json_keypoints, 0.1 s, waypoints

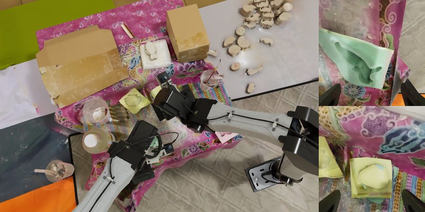R 356 -45 55, 59 10 -80, 20 -98 3, 92. L 185 112 37, -3 -5 -100, -100 0 3, 91. Camera 144 60 843, 24 -8 -97, -32 -95 0
{"right": {"points": [285.4, -56.5, 151.9, 344.7, 10.0, 53.9, 367.0, -99.6, 56.9]}, "left": {"points": [188.7, 118.7, 156.6, 129.2, 112.5, 38.7, 240.0, 112.2, 34.9]}}

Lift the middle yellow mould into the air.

{"right": {"points": [285.9, -57.1, 152.3, 345.1, 9.9, 54.5, 366.8, -100.1, 56.6]}, "left": {"points": [180.3, 151.2, 243.7, 135.8, 92.4, 133.7, 247.1, 106.3, 138.4]}}
